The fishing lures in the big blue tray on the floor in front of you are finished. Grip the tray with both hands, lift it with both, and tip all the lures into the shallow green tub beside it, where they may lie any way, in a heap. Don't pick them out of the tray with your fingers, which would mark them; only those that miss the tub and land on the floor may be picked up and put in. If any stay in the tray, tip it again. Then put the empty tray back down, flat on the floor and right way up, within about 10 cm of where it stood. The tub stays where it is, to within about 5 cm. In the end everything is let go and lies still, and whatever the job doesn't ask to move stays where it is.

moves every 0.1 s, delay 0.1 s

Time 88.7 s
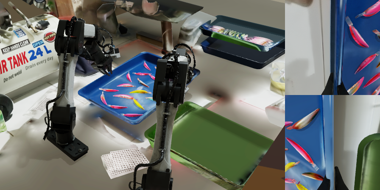C533 R535686529495590542573532439006 L465688574547588497569461440005

R493455498506499497494 L497454499507500497495
R493461498506499498494 L497461500507500498495
R493463499506499498494 L497462501507500498495
R493464500507499498494 L497462501507500498495
R493464500507499498494 L497462502507500498495
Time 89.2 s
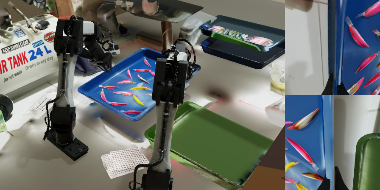C533 R535684528496591542573532439006 L465686573547588497569460440005

R494466501506499498494 L498464502507500498495
R496473501505499498494 L500472502506500498495
R497485501503499499494 L500485501504500499495
R498496500 L500498502
R499503500 L501505502
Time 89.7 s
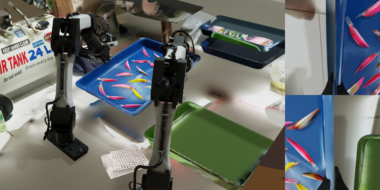C533 R534674528498588548574533441006 L464675573550587502568462437005

R499503500 L501506503
R499503500 L501506502
R499503500 L500506501
R500503500 L500505501
R500503500 L500505501
R500503500 L500505501
R500503500 L500505501
R500503500 L500505501
R500503500 L500505501
R505496495502500499494 L506497498502500499495
R510489491505500497494 L512490494504500498495
R520478482509501495494 L523476487509501495495
R530464477514501493494 L534459483514501493495
R536456478518500491494 L539449483517501491495
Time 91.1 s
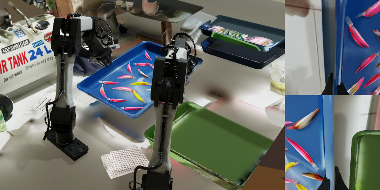C533 R537673521501588547573532439006 L469675568550586501567462436005

R537457483519500491494 L540449487518501491495
R536465485517500492494 L538458489516500492495
R524479494512499494494 L525474496512499494495
R524485493510499496494 L525480495510499496495
R527487490510499497494 L528480492510500496495
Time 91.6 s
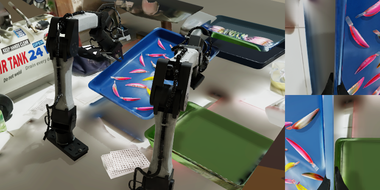C533 R550662513509581558574533441006 L482664561557581511562465430005

R533486483511499497494 L535477487510500497495
R525485489511499497494 L527477492510500497495
R526484491511498497494 L527477494510499497495
R528487492510498497494 L528479493509499497495
R534489486510498498494 L535481489509499498495
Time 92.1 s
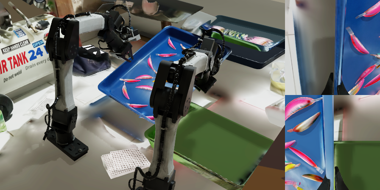C533 R561660505512579561573535441006 L495661555559580512560467427005

R525489491509498498494 L526483493508499498495
R525488491509498497494 L526482493508499497495
R527487490509498497494 L528481492508499497495
R534487485509499497494 L536480488508500497495
R526487490509498498494 L528481493508500497495
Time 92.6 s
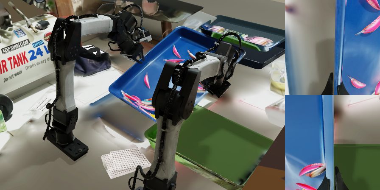C533 R571660498514577562572535440006 L506660550559580513558469425005

R525487489509499497494 L528481494508500497495
R527486487509499497494 L531481493508501497495
R534484482509500496494 L539480490509502496495
R526485488509500497494 L531482495508501496495
R527484487508501496494 L534484496507502495495
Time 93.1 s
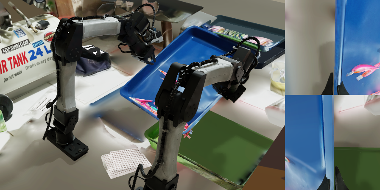C533 R584658490516575564572536440006 L519657542561578515557471423005

R530483485508501495494 L538486496507503495495
R538482480508502494494 L548486493507504494495
R529482487508501494494 L539487497507503494495
R530480488508501493494 L538486497507502493495
R531479487508501493494 L539485497507502493495
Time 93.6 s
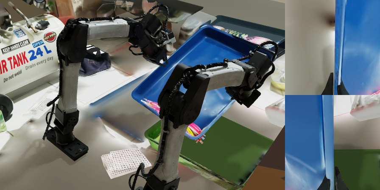C533 R593657482520573565570535438006 L531656537563576514553471420005

R538476482509502492494 L548483494508503492495
R530479488508501493494 L540485497507503493495
R529478488508501492494 L538485498507503492495
R529476489509501491494 L539483499508503490495
R535472485511502489494 L547480497510504488495
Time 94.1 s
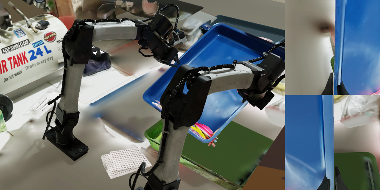C533 R603652475528570566569533436006 L543654533568572513547470417005

R536461481514503483494 L552472495513505483495
R534452479517504479494 L553464496516506479495
R526446479519504475494 L547458497518506475495
R520444478520504473494 L543457498519506473495
R513447479519504472494 L536462498519506472495
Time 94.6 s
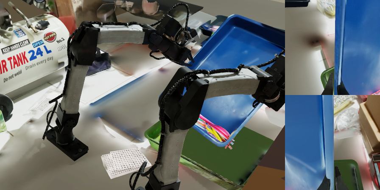C533 R613644466543557570570528434006 L558648528580558515537472411005

R508450483519502472494 L529464499518505472495
R501451485519501471494 L521463500519503471495
R495447486520500469494 L515458500519502469495
R489444486521499467494 L507453499520501467495
R484441486522498466494 L501446498522500466495
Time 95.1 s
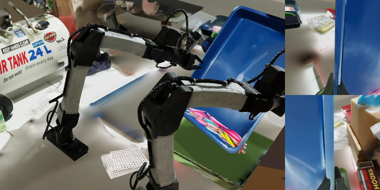C533 R614637456562534571570517431006 L567648524594533512521475405005

R480439485522497465494 L496442497522499466495
R476439484523497465494 L492439495523499465495
R471442483522496464494 L486440493523498465495
R467445482522496464494 L481443492523498465495
R474450487518495471494 L484447495519497472495
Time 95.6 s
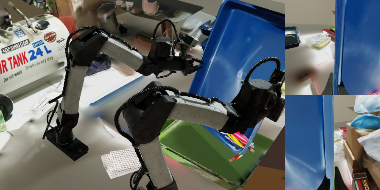C533 R607631450569504572572507431006 L566643520599503512513485402005

R473452488517495472494 L482449495518497473495
R472456487516495473494 L481453494517497474495
R470465486515496476494 L480462493515497477495
R472470486513496478494 L481467493514498479495
R474472487511497480494 L483470494512498481495
